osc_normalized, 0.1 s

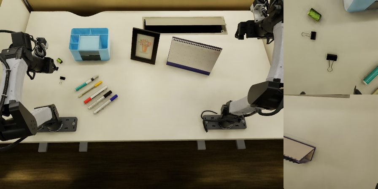R 277 -444 299, 46 -1 -89, 2 -100 2, 92. L 227 416 143, 40 -10 -91, -10 -99 6, 49. Camera -303 12 972, 42 -2 -91, -2 -100 1

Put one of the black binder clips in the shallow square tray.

[0.000, 0.000, 0.000, 0.000, 0.000, 0.000, -1.00, 0.008, -0.007, -0.028, -0.003, 0.001, -0.012, -0.08]
